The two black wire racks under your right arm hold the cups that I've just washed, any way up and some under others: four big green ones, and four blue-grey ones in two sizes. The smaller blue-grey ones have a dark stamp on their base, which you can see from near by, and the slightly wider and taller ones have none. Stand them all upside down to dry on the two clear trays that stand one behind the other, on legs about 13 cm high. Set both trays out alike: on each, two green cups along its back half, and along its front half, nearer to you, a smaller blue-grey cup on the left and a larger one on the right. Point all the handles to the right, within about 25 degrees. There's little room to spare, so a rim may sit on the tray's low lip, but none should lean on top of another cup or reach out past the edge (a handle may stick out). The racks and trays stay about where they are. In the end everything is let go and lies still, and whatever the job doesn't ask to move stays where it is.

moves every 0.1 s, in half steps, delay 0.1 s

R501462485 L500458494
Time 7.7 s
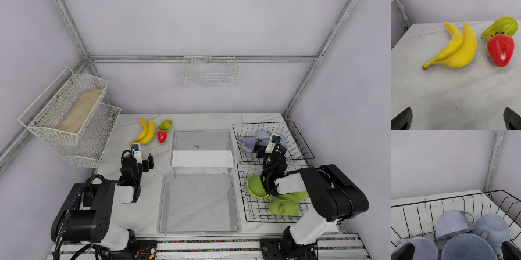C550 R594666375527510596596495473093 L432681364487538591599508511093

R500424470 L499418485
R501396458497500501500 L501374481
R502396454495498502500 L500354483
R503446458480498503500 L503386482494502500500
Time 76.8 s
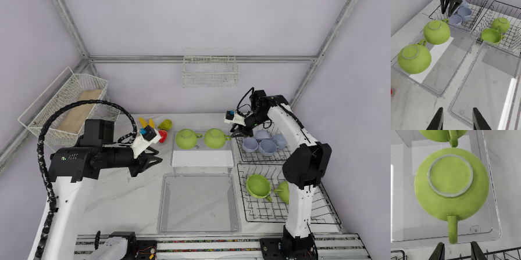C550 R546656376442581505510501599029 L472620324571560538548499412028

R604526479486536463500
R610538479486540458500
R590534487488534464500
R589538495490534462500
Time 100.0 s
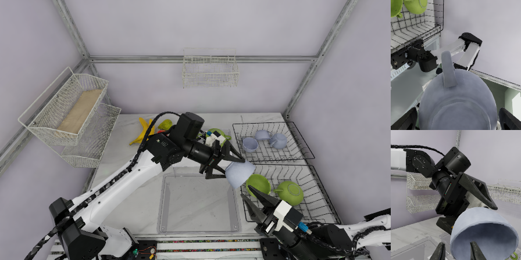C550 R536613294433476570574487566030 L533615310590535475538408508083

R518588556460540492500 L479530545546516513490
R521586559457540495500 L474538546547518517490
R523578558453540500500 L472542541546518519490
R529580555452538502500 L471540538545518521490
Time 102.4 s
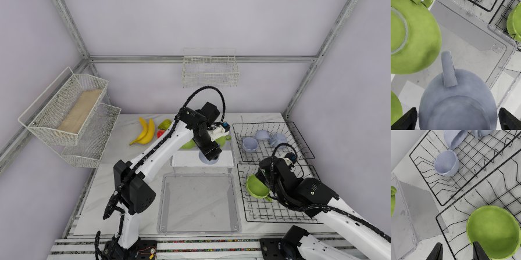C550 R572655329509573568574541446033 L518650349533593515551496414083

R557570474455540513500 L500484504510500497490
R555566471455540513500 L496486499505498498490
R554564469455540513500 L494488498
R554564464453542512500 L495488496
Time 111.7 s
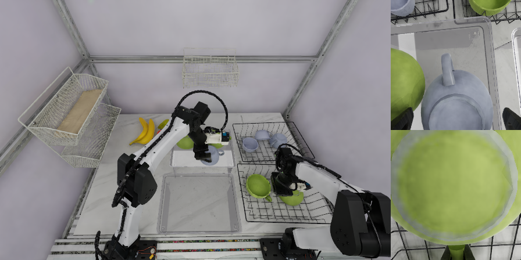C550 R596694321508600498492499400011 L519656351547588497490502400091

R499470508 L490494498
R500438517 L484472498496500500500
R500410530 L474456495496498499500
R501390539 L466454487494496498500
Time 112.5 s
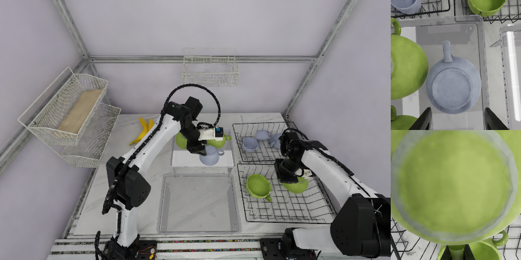C550 R596676328508600502493503400011 L513648350549587499494502400053

R494448498494488500490 L446450463501476479486
R489460496496480500490 L451458471501476479500
R484464498497472501490 L449466470499474478500
R483466500502470501490 L446470467497474480500
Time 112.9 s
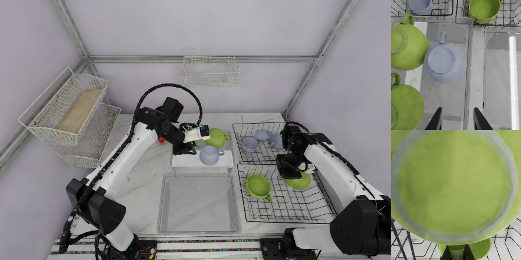C550 R594668328508600500500500400011 L500638342558581509509505401030

R482466504504466501490 L443460464499474478500
R480464503506464502490 L446454463500474477500
R481462506508464501490 L447462463499476478500
R479460505512462502490 L446464463498476478500
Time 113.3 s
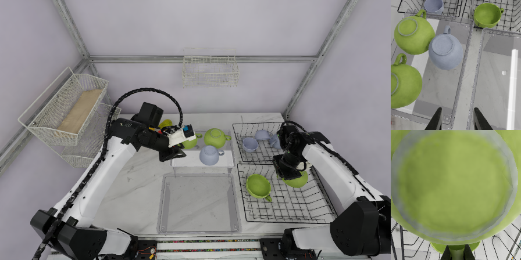C550 R592667327508600498515497401011 L491632336563575518521506402030

R479460505512462502490 L444466462498474476500
R479462505512462502490 L445468465496476477500
R478462507510462502490 L446466461496476477500
R478462507510460502490 L444466460496478477500
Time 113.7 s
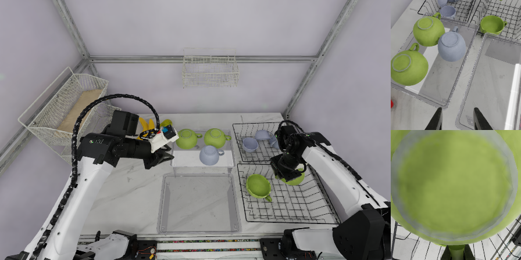C550 R588664325507600501535498407011 L479625330568566532538506408030

R478462509512462502490 L448476457491480478500
R474460507511458504490 L468490465489488483500
R472458507511452504490 L494502476489498490500
R467456507513448505490 L505512487488502493500
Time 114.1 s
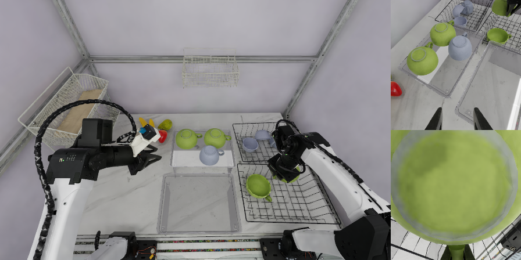C550 R585663325506600502551499414011 L471619326568559542549505413030

R466458506514444503490 L505514493489502496500
R464456506514444503490 L504514495488502498500
R464456506514444503490 L503514497488502498500
R465458508513444505490 L503514497488502498500
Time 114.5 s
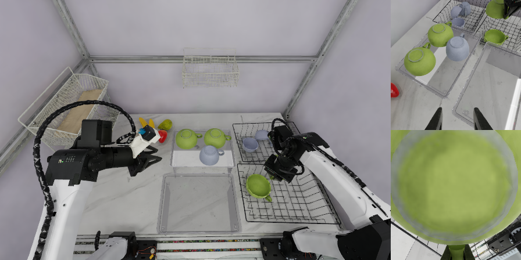C550 R580660323504600504575500433011 L471619324570559541549504413030

R465458508513444505490 L503512497491502497500
R463458508515442506490 L503512497491500497500
R461458507515442506490 L503510499492500497500
R461458507515442506490 L503510499492500499500
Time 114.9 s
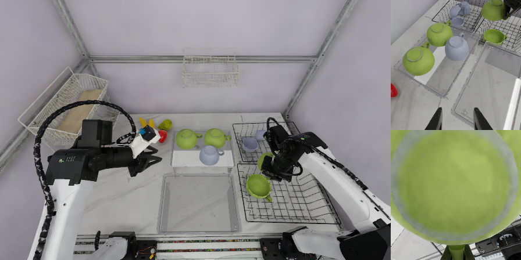C550 R575658322502600506590500457011 L471619324570559541548503413030

R460458509515442506490 L503510499492500497500
R460458509515442506490 L503510499492500497500
R460458509514442507490 L501510498492500497500
R459460508514442507490 L503510499492500497500
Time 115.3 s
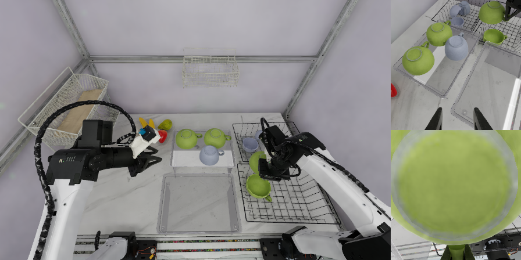C550 R570656320500600507599501485011 L471619324570559540548502413030

R459460508514444507490 L503508499492500497500
R457462507514442507490 L503508499492500497500
R456462509514442507490 L503508499492502497500
R454464509514442507490 L503508499492502497500
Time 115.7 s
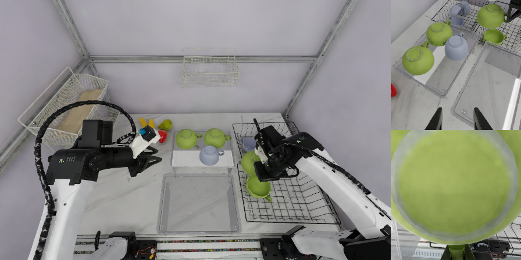C550 R566653319498600508599501513011 L471619324570559540549502413030

R454464509514442509490 L503508499492502497500
R452468508512442509490 L501510498492500499500
R452468510512442509490 L501510498492500499500
R450470509512442509490 L500508500494500500500
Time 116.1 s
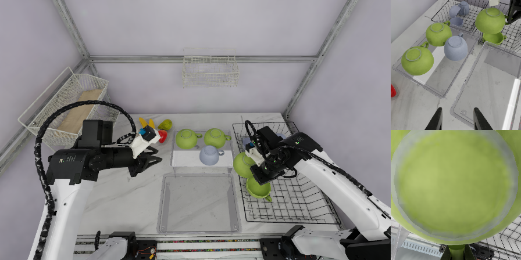C550 R561652317496600509591500541011 L471619324570559540548502412030

R450470509512442509490 L500508500494500500500
R450470509512442509490 L500508500494500500500
R450470509509442510490 L500508500494500500500
R448472508509442510490 L500508500
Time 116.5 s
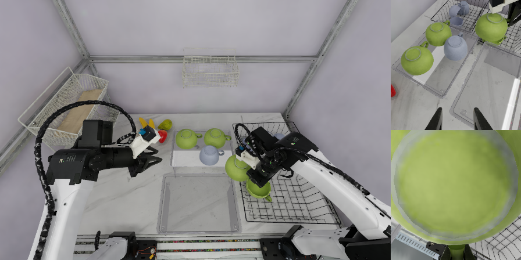C550 R557651316495599509578498562011 L471619324570559540548502412030

R447474506509442510490 L500508500
R445474503509442510490 L500506500
R445472503508442512490
R445472505508442512490
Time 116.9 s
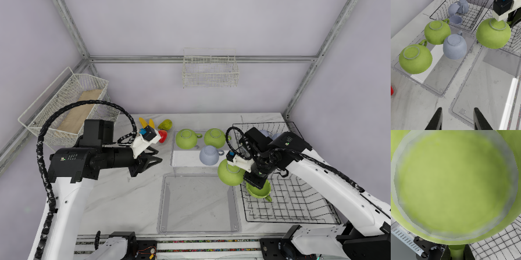C550 R552650315494599508554497584011 L471620324570560539548500412030

R445474503508442512490
R446476501507442511490
R444478501504442512490
R446486501503446510490
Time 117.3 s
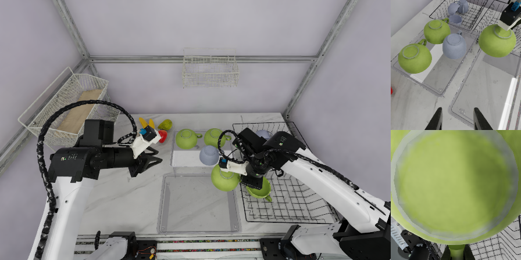C550 R547649314492599507529495596011 L471620324570560538548499412030

R449492500499450508490
R460492500498464510490
R467494503497478509490
R471494504497486509490
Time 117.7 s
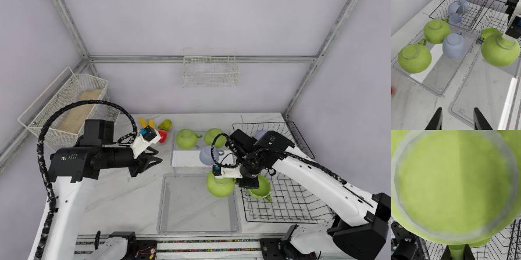C550 R544651314494600504508497600011 L471620324570560538548499412030

R471498504497490509490
R471500502495492509490
R474500501495494509490
R474502501493494508490
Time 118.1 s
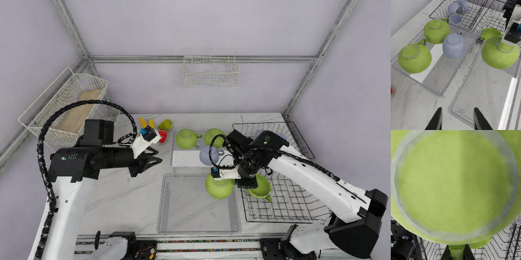C550 R543653314496600502503499600011 L471620324570560538548499412030

R474502501495496509490
R474498501495496509490
R477492500496498511490
R478490501498498512490
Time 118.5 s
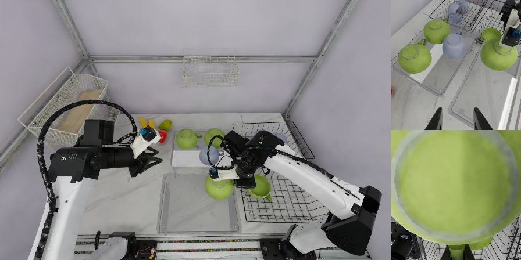C550 R542654314498600499501501600011 L472620324570560538548499412030

R478490501498498512490
R478490501498500512490
R478490501498500512490
R478490501498500512490
R478490501498500512490
R478490501498500512490
R478490501498500512490
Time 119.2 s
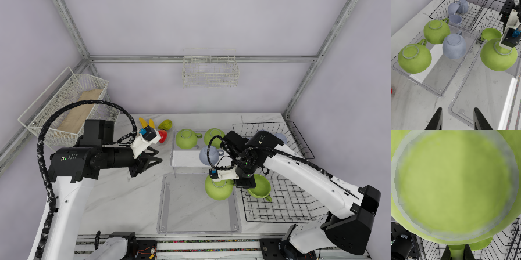C550 R542655314498600499500501600011 L472620324570560538548499412030

R480490501498500510490
R482490504501500509490
R485490505502500507490
R490494505
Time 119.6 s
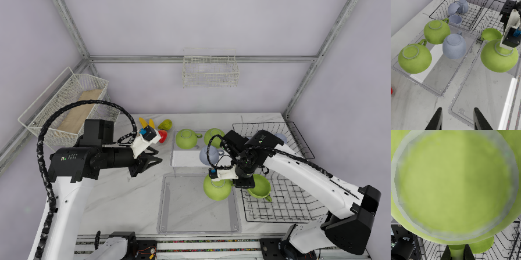C550 R541654314495600498500502600011 L471620324570560538548499412030

R490494503
R492494504
R492494504
R492494504
R492494504
R492494504
R492494504
R495496502
R497498501
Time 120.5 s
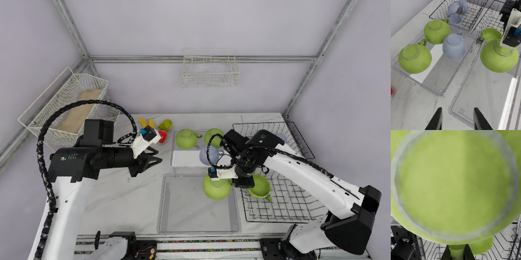C550 R540653314493600498500502600011 L471620324570560538548499412030

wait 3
R500512500
R502524501
R504534501
R508542496498502499490
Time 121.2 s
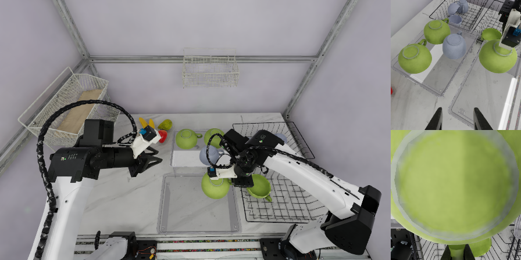C550 R539654315492600499500501600011 L471620324570560538548499412030

R508538496
R505530498
R505522498
R505520498
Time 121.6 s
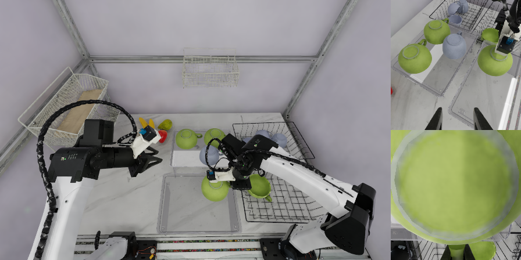C550 R539660314493600498500502600011 L471620324570560538548499412030

R508514496
R508508495
R510502495
R510502495
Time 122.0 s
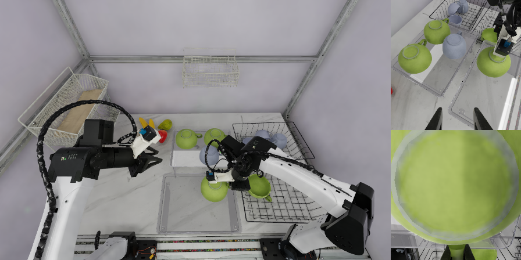C550 R539662315492600498500502600011 L471620324570560538548499412030

R510502495501502498519
R510502495501502498519
R512502496501502498515
R515502495
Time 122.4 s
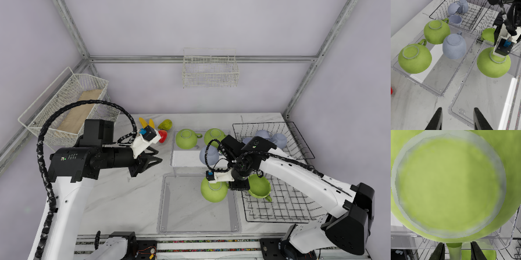C550 R538662315491600498500502600029 L471620324570560538548499412030

R517504494
R517504494
R519480494501502496500
R521458495501502498500
R529446502501506503500
R540446506502510505500
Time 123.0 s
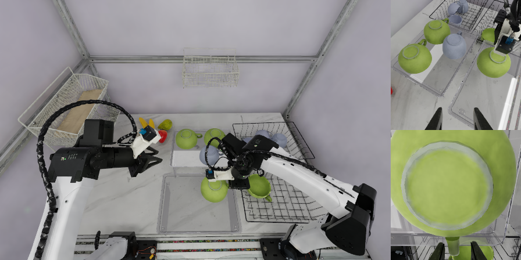C550 R537658316489599500500500600029 L472620324570560538548499412030

R561470518499518508500
R572490529497522514500
R576506541497526520500
R575522545496526522500
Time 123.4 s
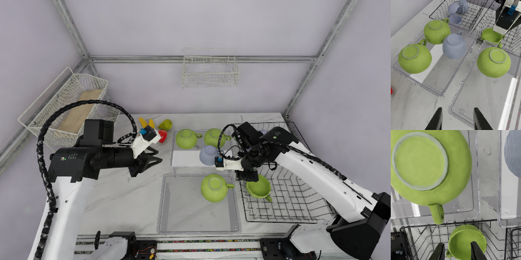C550 R544651322480598504511498599029 L472620324570560538548499412030

R551526530496518518500
R545526534499516521500
R546526538499518525500
R544524531501516522500
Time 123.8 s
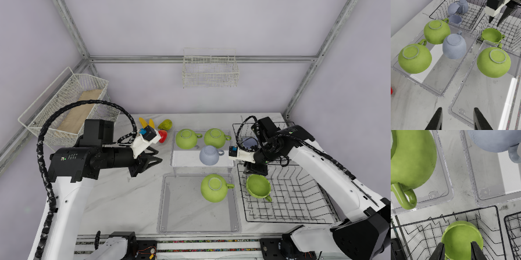C550 R553653329469595507525501597029 L472620324570560538548499412030

R546522538502520524500
R545524540501520526500
R539520532501518522500
R546524538500520523500
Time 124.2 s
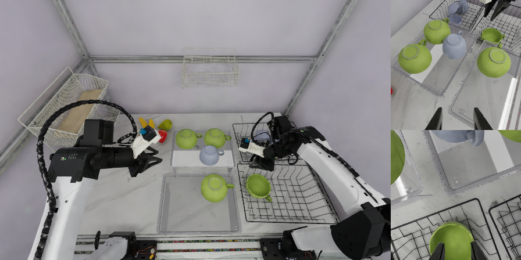C550 R561655337459590514538503593029 L472620324570560538548499412030

R545530540498520527500
R539534532495518524500
R544538538495520526500
R542534541496520528500
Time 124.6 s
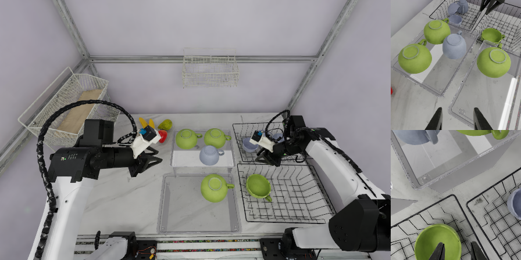C550 R569656344451584521548506587029 L472620324570560538548499412030

R536530535497518525500
R544534538497522526500
R543534539497522531500
R537532533494520528500
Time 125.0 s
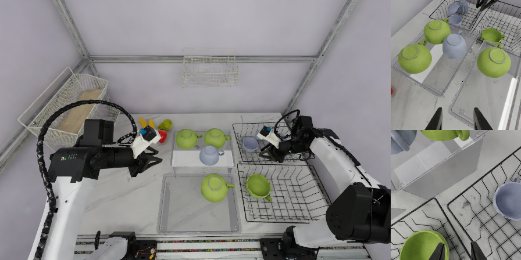C550 R575658351445579528555510583029 L472620324570560538548499412030

R544534538493524530500
R542530541495526532500
R537526533494524528500
R546528538495526530500
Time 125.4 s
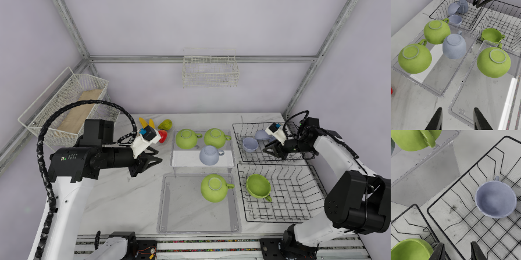C550 R583661360438570536564517575029 L472620324570560538548499412030

R545526545496528535500
R539524538495524530500
R546524543495528532500
R548520548498528533500
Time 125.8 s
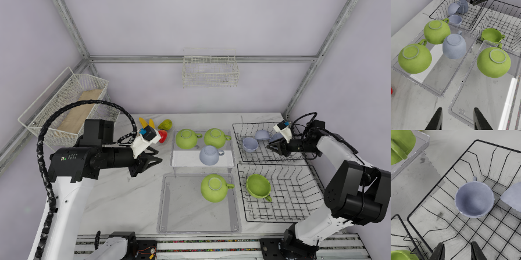C550 R590664366435563543570525567029 L472620324570560538548499412030

R542514541498526529500
R550518549499528532500
R553514554500530534500
R545512545500524530500
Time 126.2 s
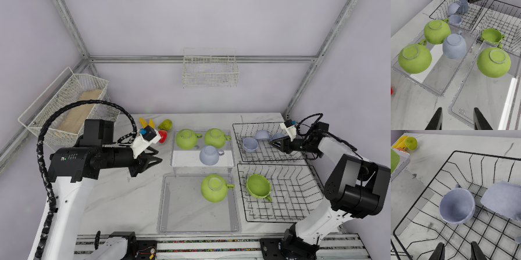C550 R597667373434555551574534558029 L472620324570560538548499412030

R551516547500526530500
R547510545500524528500
R548510548500524528500
R539508534501518522500
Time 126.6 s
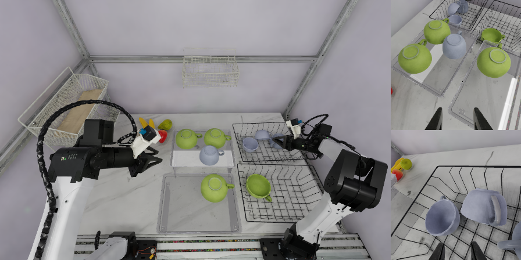C550 R604669381435545560575545548029 L472620324570560538548499412030

R534504530502516518500
R531502526503516516500
R531506524501514515500
R531512520499514515500
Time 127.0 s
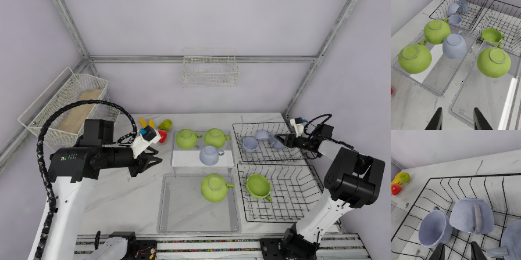C550 R608669386436540566575550543029 L472620324570560538548499412030

R529514515497512514500
R527510514500512513500
R525510513500510511500
R525510513500510511500
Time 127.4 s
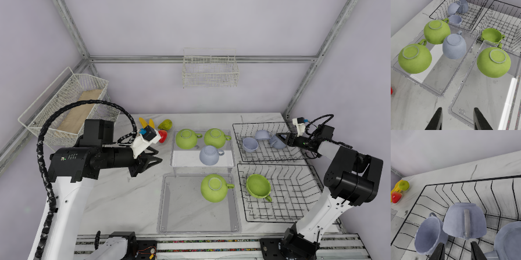C550 R611670388437536569574554539029 L472620324570560538548499412030

R522514510498510510500
R519512505497508508500
R516510502498506506500
R513512499
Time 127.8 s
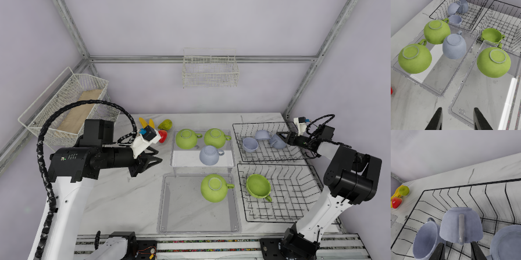C550 R612670390438534570574556538029 L472620324570560538548499412030

R513512499
R513512499
R514512497
R512514496
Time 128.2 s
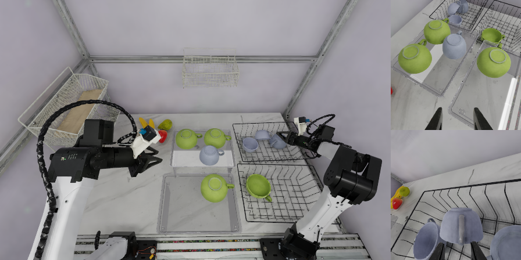C550 R612670390438534571574557537029 L472620324570560538548499412030

R511514498
R511514498
R511514498
R512514496
R511514498
R510512497
R508512496
R508510496
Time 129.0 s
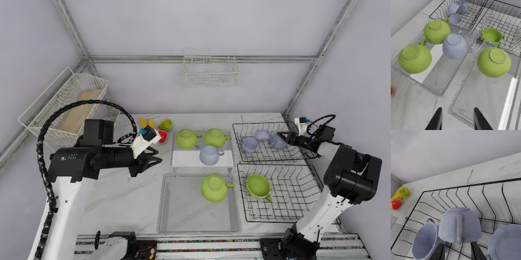C550 R613670390438534571574557537029 L472620324570560538548499412030

R508510496
R508510496
R508510496
R508510496
R506510496
R501508496
R499506497
R497506497
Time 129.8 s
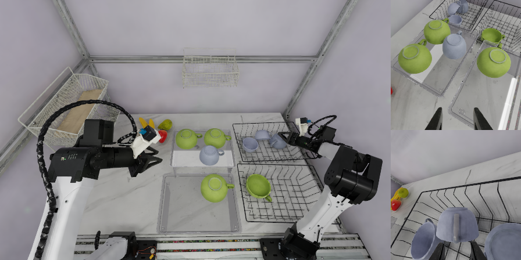C550 R614671390439534572574557536029 L472620324570560538548499412030

R497508497
R497506497
R484514509499500497500
R472520519498502495500
R464526529496502494500
R460530532494502493500
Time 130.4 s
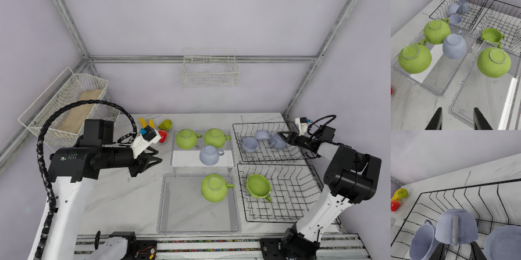C550 R614671391439533572574557536029 L472620324570560538548499412030

R471528526494504493500
R483520523496506494500
R491512524500506494500
R491508524500506494500
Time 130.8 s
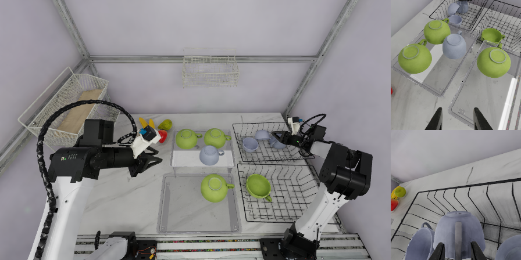C550 R608675395439536571574557535029 L472620324570560538548499412030

R489508524500504494500
R487506523500504494500
R489504524502504494500
R488502526502504494500
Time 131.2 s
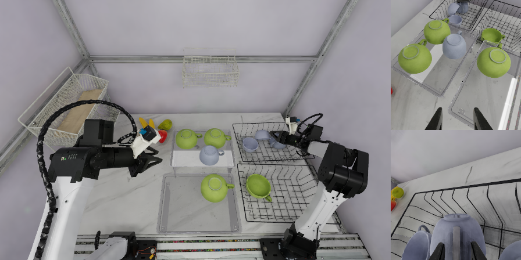C550 R607677396439536571574557535029 L472620324570560538548499412030

R492502523502504494500
R495498519502502494500
R499496515502502494500
R500496513502504494500
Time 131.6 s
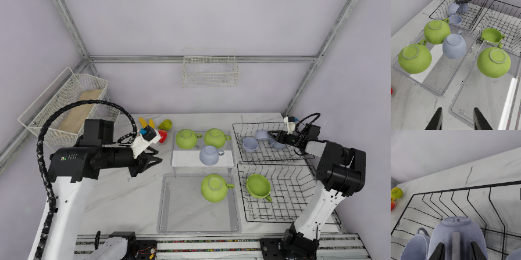C550 R606677398439536571574557534029 L472620324570560538548499412030

R498498510502504494500
R498498510502504494500
R499500508502502494500
R497500508
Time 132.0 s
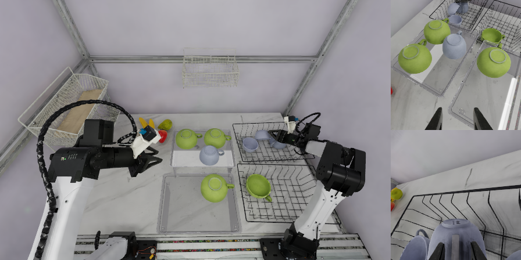C550 R606677399440536571575557535029 L472620324570560538548499412030

R497500508
R497500508
R497502508
R497500508
R497500508
R497500508
R497500508
R497500508
R497500508
R497500508
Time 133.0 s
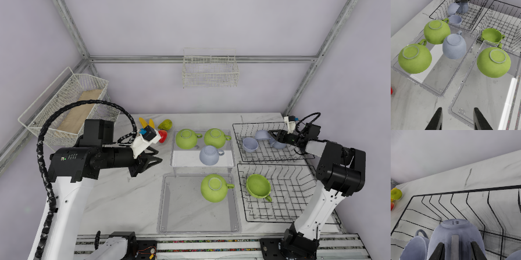C550 R606677399440536571575556534029 L472620324570560538548499412030

R498500506
R500498504
R503498503
R501498503
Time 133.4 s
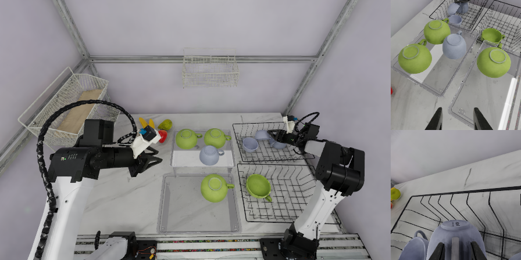C550 R605677399441537571576556534029 L472620324570560538548499412030

hold
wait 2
R502498501500500500472 L522502521504510501540
R502498501500500500472 L545506540506518502540
R500498500500500500489 L552504549508522503540
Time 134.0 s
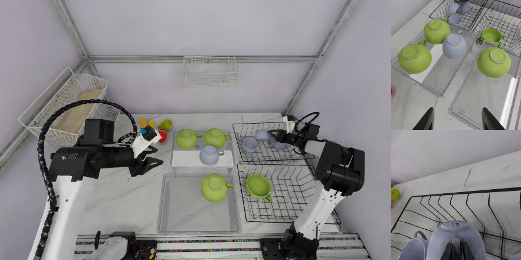C550 R606677399441537572576555534010 L473621325571560537547499412058

R498500499500500500493 L558502556512524502523
R498500499500500500493 L559496560516524504514
R499500497500500500493 L555494554518522504500
L558496556518524504500
